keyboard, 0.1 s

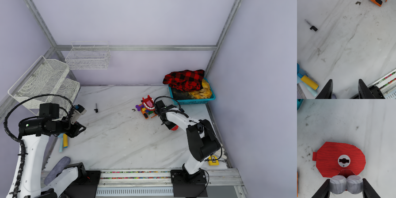R 161 800 419, 35 90 27, 52 5 -85, 48. L -356 632 307, 24 87 43, 87 0 -50, 39. Camera 883, 0 79 62, 100 -1 0

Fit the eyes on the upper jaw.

R> d2 f1 w1 e1 x45 L> x1
